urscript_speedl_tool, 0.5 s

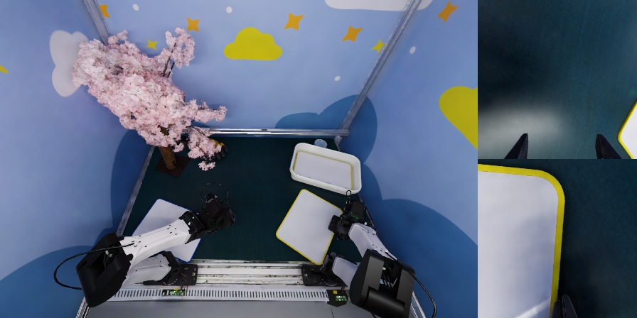R 463 873 312, 23 92 31, 85 -4 -53, 0. L -35 815 329, 43 79 44, 82 -54 17, 56. Camera 888, 1 78 63, 100 -1 0

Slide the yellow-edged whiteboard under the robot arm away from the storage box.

speedl(in_tool([0.012, -0.115, 0.003, 0.05, 0.01, -0.16]), a=5) # right
rq_move(255) # right
speedl(in_tool([0.000, 0.000, 0.000, 0.00, 0.00, 0.00]), a=5) # left
rq_move(105) # left
